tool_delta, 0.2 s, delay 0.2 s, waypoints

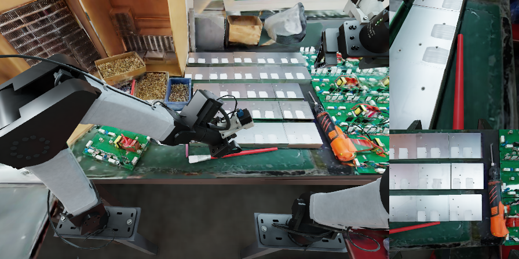R 304 261 361, 3 89 45, 100 -1 -5, 92. L 111 507 321, 76 64 13, 18 -1 -98, 50. Camera 567, -2 80 59, 100 3 0

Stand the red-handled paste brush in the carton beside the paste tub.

L499505503499500501499
